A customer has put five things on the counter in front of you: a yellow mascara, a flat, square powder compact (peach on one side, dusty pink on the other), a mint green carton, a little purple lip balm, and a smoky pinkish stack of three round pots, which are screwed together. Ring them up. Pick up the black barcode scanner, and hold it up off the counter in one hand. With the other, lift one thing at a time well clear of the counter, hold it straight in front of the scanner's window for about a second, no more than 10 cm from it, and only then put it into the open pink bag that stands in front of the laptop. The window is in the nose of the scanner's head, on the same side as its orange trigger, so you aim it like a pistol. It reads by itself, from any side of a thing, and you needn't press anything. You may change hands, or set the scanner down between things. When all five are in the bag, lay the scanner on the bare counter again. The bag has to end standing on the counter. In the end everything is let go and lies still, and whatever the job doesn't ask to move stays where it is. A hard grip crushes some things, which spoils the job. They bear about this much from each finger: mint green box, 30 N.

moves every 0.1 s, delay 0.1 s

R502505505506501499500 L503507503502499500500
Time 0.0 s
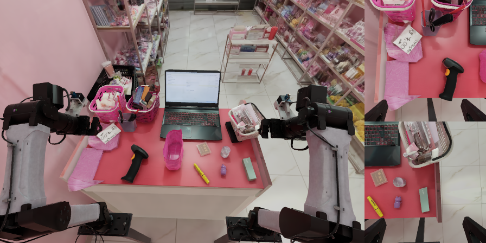C550 R584626341500588548600503493094 L405625347500588548600501499094

R503511510511502497500 L507513507505498501500
R500531503513503497500 L519533502504499501495
R497541496516503496500 L529545497504500501495
R495552490517504496494 L535554493503501500494
R495554491518504496494 L536556495504500500500
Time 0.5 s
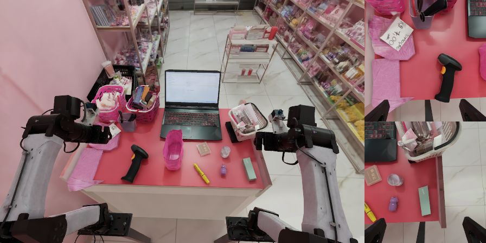C550 R582646335502585552600503492093 L416642344503589545600500494089

R495557491516504496494 L536558495503501500494
R494560490515504497500 L537561493501502500500
R495555491514503498500 L533556493501502500495
R496549493513503498500 L530551494502501500500
R498531500512503498500 L521536498503500500500
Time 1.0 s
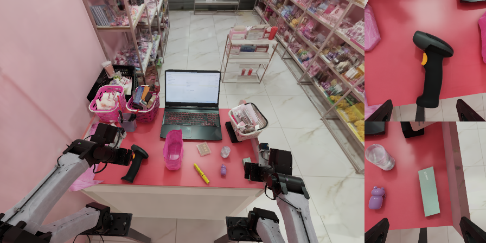C550 R578677324505580559599502490087 L432670336507593537599500483081

R499519503511502498500 L515524501504499500500
R501504507509503498500 L507509505505497500500
R503496508507502499500 L502504506504497500500
R502492509506502499500 L498501505503497500500
R503492508505502499500 L497501503501497501500
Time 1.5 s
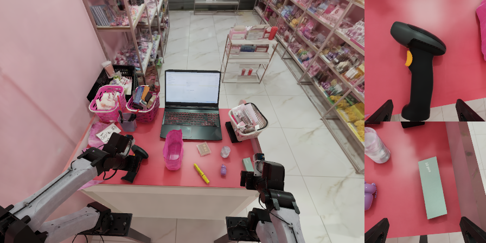C550 R577683323506576564599501489087 L437676336508592539598499482081

R502494506504501500500 L497502501
R502494505504501500500 L497502500
R501495504503501500500 L497502501
R500497503 L498502500
R500498502 L499502500
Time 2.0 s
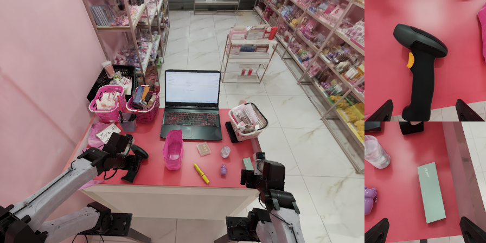C550 R578682324507574566599501488087 L436676336507591540599500484081

hold
hold
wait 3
R502507506502502499500 L501510502502502499500
R503514513505503499500 L502520505503504498500
R502529513503504500500 L502528506503504499500
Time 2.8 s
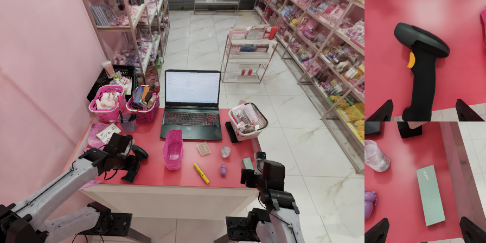C550 R578684326508573568599501487087 L435680335506592540599500484081

R502538511501504500500 L505528510504504498500
R502532508500503500500 L506527512504503498500
R502522507501502500500 L506527512503502498500
R502505509504501499495 L505522510502502498500
R502499509504501499495 L504518509502502498500
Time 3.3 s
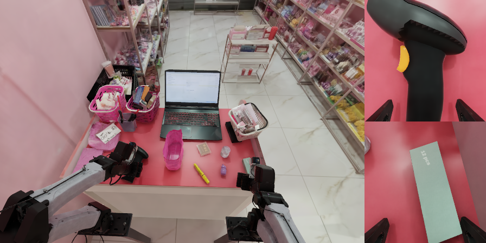C550 R578698326510576564599501484085 L435694336505592538598502483081

R501497506503500499492 L504508508503502498495
R501500503501500500492 L504502507503502497495
R500501500500500500492 L504498506502502498492
R500502499499500500492 L503498504501502498492
R500503499499500500492 L502499502500502498492
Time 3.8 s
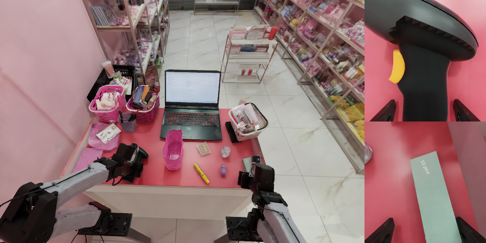C550 R578696328510573567599501484072 L436696337506592540599501483071

R500503499499500500492 L502499501500502499492
R500502499499500500492 L502499501500502499492
R500500500500500500492 L502499500500501499492
R500500500500500500492 L502499500500501499492
R499500500500500500492 L501499500500500499492
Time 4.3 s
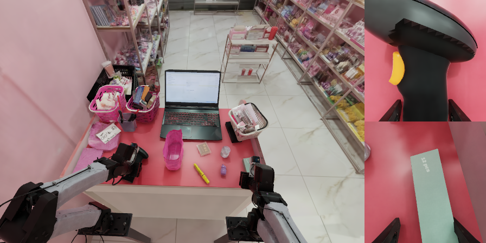C550 R578697328510574566599501483058 L436696338507591540598501482056

R499500500500500500492 L501499500500500500492
R499500500500500500492 L501499501500500500492
R500500500500500500492 L500499501500500500492
R500500499500500500492 L500499501500500500495
R500500499500500500492 L500499501500500500495
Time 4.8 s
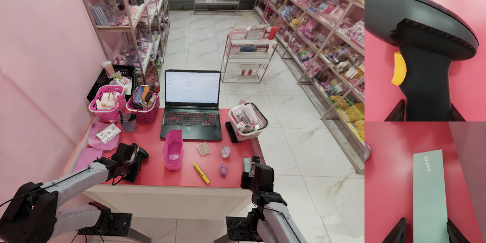C550 R578697328511574566599501483043 L436696338507591540598501482051

R500500499500500500492 L501499501500500500506
R500501499500500500492
R500501499499500501494
hold
hold
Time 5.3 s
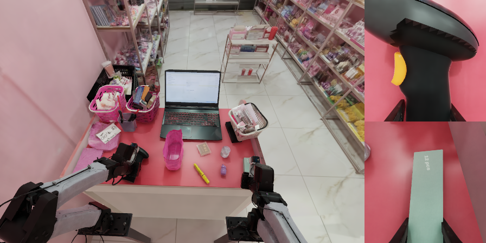C550 R578697328511574566599501483035 L436696338507592540598501482051

hold
R499500500500499500507
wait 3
R498496489494500501500 L501489494498506501500
R496492478487500503500 L502479487495513503500
R497465481486504504500 L503471488495525503500
R499437491489508505500 L502468492496534503500
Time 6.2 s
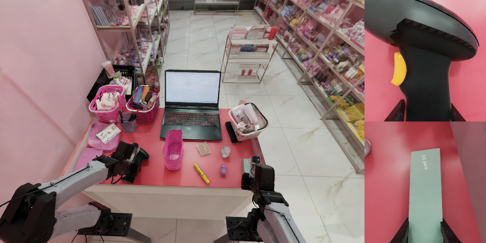C550 R578694324510579561599501483034 L437692336509593535596501472051

R486420504493507504500 L501469494497541503500
R470422508492505504500 L501471492497545503500
R453439506488502504500 L504472491498548501500
R449447507487503504500 L505472491498549500500
R446453510488505503500 L505473490499550498500
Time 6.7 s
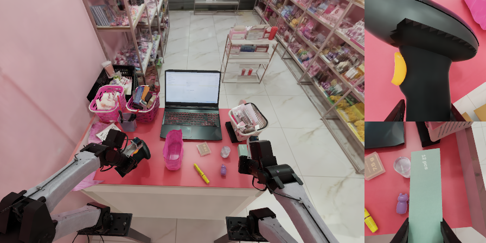C550 R561663331500584554599507489034 L436679337520594526572503431051

R443454513490506502500 L506473489500551496500
R437461515491505502500 L506472489502550494500
R434465516492505503500 L508471489503550492500
R433476517491505502500 L510472491505549490500
R431483517491504502500 L512472492507548489500
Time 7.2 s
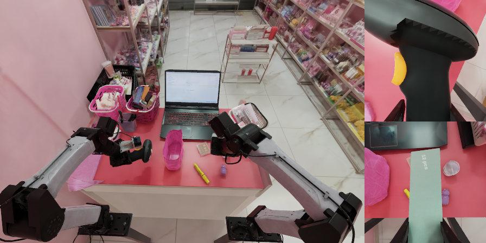C550 R530648339493591542599511492034 L435668338533593514525506403051

R430491516490503501500 L516477494508547487500
R429497515490502501500 L520479496508545486500
R432499515491501501500 L523486498506539486500
R435499515492501502500 L523489499504534487500
R450498512495501502500 L526490504502526489500
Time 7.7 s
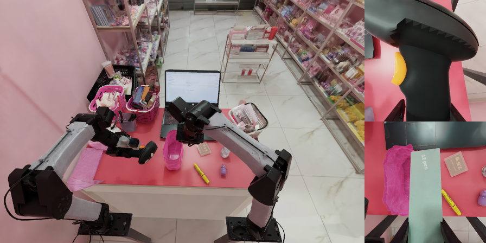C550 R498645348489594532599514492034 L439662342545589505476517404051

R463498509497501502500 L529489509500520490500
R484500501 L529488512499514491500
R495501498 L527489513497510492500
R501503496498501497500 L518492504496506494500
R501503497 L512494496495503494500
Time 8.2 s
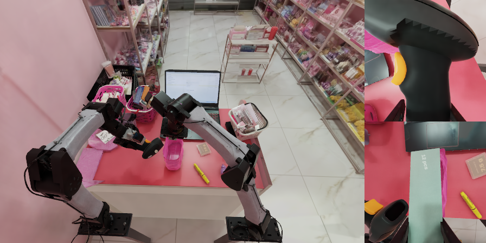C550 R488644350486594530598517491034 L446660352549587500459523411051

R499502499 L508496488494502495500
R498503500 L507495487495501494500
R498503500 L507495488495501494500
R500502500 L507495489495501494500
L507496490496501495500
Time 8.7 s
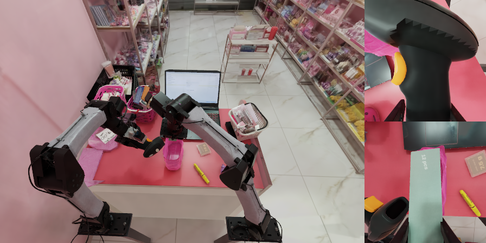C550 R488645350487595529598516491034 L447660351550586498459522412051

R501500502 L505497493497500497500
R501500502 L503498495
R501499502 L501499497
R501499502
hold
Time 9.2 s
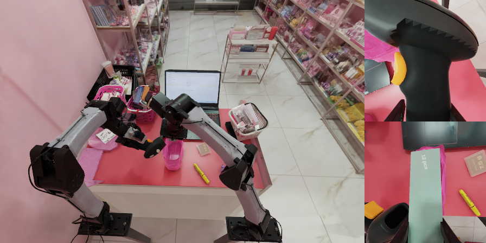C550 R488645350488595529598515491034 L448659349553585495459521411051

hold
hold
hold
R497512500497500498506 L495502492500497500500
R494523500495500496500 L492503486501493500500
R495537500492500493500 L486505474501490500500
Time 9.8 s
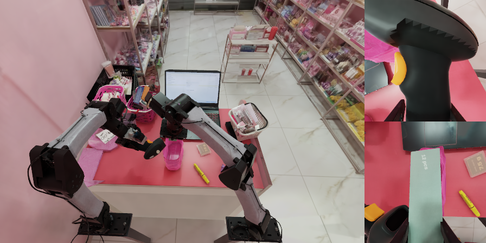C550 R487648351490596528599513490034 L447660344553585494461518410051

R497544498490499491500 L482504469502488500500
R496545499489499491500 L479505468502487500500
R495546501489500492500 L479506469502487500500
R494547501490500493500 L483506477502489500500
R495545501492500495500 L487505485502491500500
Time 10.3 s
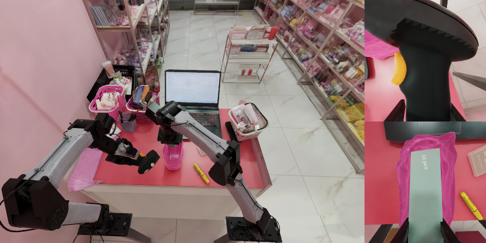C550 R485665352502598518599500490034 L441662329553585502473519406051

R499540498494500498500 L492504496502494501500
R501540496495500499500 L495503503501496501500
R502534495496500500500 L497502507
R499518498499500504500 L497502508
R496502500501500506500 L497502508
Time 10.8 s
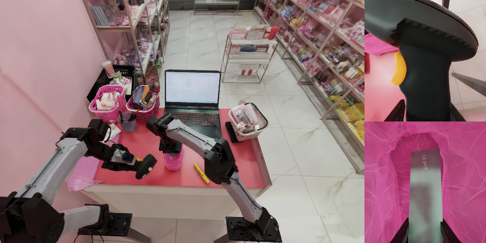C550 R487684350511599510599490490034 L440662326553585504477519405051

R496492500501500506500 L497502508
R497489499501500505514 L497502507
R499490498500500505505 L498502505
R500490498500500504500 L498502503
R501490497499500504500 L498501502
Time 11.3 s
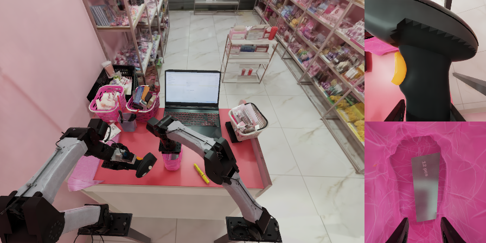C550 R486684351508599512599493490039 L439662327553584506478520405051

R500491496 L498501501
R501495496
R501498497
R504488496498500498495
R507475495498500497495
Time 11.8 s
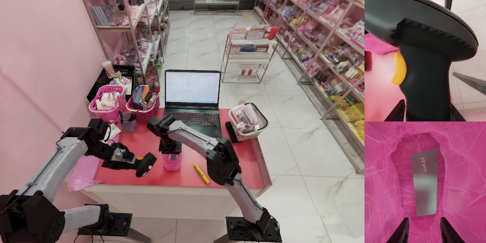C550 R486682350506599511599495490037 L439663328553585506478520404051

R503457499502499500493
R501450501504498503495
R503446500508495505500
R505441500511492508500
R517454491512486506500
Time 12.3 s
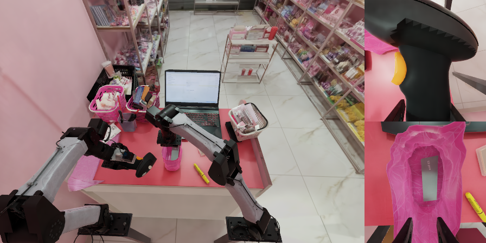C550 R485662350497598518600504493031 L439663328552585506478520404051

R527468485514482505500
R537490476516480503505
R537502478520479506505
R534510482524479508507
R529511487527479509500
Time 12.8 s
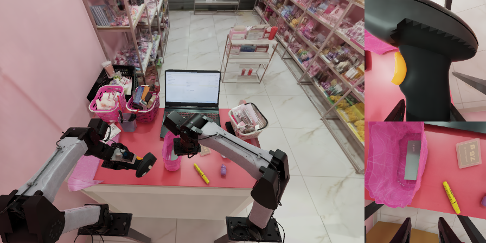C550 R505659334488596527598508516036 L439663328552585506478520404051

R525516490528480509505
R525521490527481508500
R524528491527482506505
R522530492527483506500
R519530495526485505500
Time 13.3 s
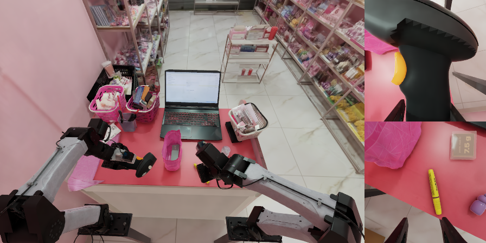C550 R523674321471585544590509542043 L439663328552585506478520404051

R516528497525487504500
R509518502521490503500
R505510505517493503500
R498498510512496503500
R496493511509499502500
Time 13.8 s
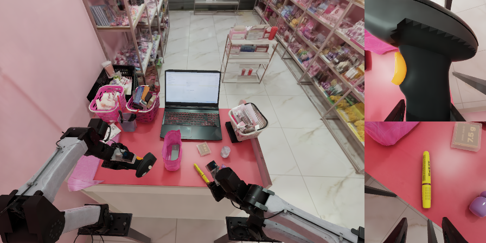C550 R531685317462575554583503555043 L439663328552585506478520404051

R494492511506500501500
R495493509505500501500
R496494509504501501500
R497495508504501501500
R497496507503501500500
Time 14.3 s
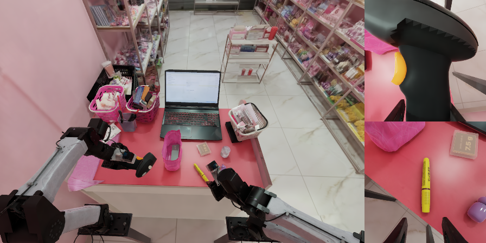C550 R529684318460572557583502556043 L439663328552585506478520405051

R498497505
R499498503
R499497502
R499497501
R499497500
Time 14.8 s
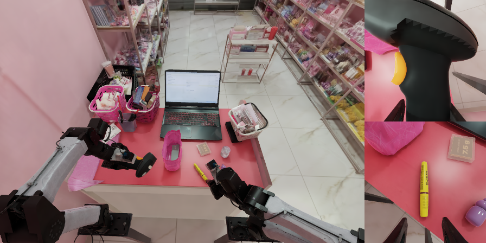C550 R529683320461571559584501555043 L439663328552585506478520405051

R499498500
R500498500
hold
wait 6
R493506507502499503500
R486511515505499506500
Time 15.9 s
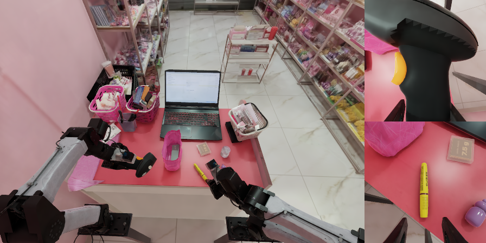C550 R529683320461570559584501555043 L439663328552585506478520405051

R485527517503499504500
R488542514500500501500
R491537510500499501500
R492525508501499503500
R493507507504499505500
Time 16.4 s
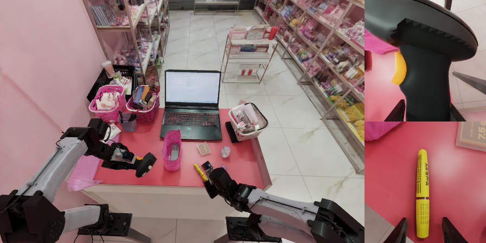C550 R527698324465575556584499554043 L439663328552585506478520405051

R493499506504499505500
R497500501503499503495
R500504498501499502495
R502506497500499501492
R503508496499499500492
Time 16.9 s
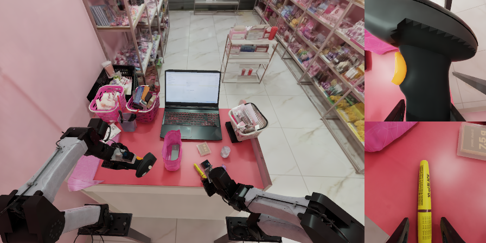C550 R525697326461570560584501554037 L439663328552585506478520405051

R502507496499499500492
R501504498499499500492
R500501499500499500492
R500500500500500500492
R500500499500500500492
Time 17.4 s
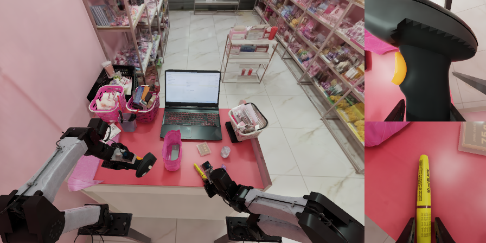C550 R525698325461571559584501554023 L439663328552585506478520405051

R500501499500500500492
R500501499499500500492
R500500500500500500493
R500500500500500500493
R500500499500500500495
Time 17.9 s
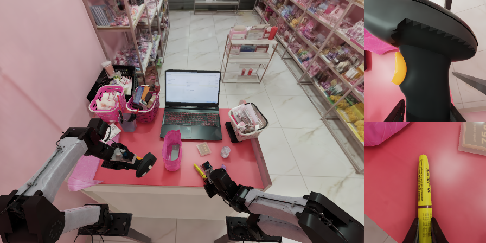C550 R526698325461571559584501554015 L439663328552585506478520405051

R500500500500500500495
R509501489492501496506
R519502478485503492500
R514474482481508496500
R507448490480513502500
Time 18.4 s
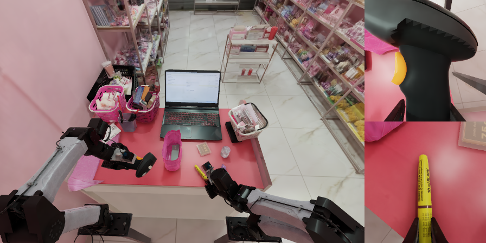C550 R528696322464576554585502553015 L439663328552585506478520405051

R495427501479518506500
R490423503477520506500
R484433503473521504500
R481442504470522502500
R474451508469524501500 L503498507500503500500
